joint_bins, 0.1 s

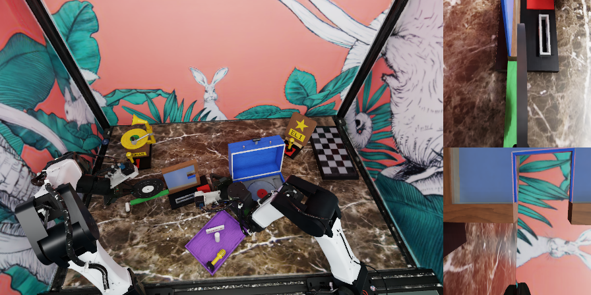R joints 51 127 54 64 18 -83, 386 71 73, 85 50 -16, 17 3 99, 0. L joints 28 105 77 -71 43 102, 319 342 118, 22 -65 -73, -94 -33 2, 4. Camera -86 54 827, 63 -3 -78, -6 -100 -1

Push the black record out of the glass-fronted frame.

130 113 122 108 132 142 0 126 126 121 131 137 125 0
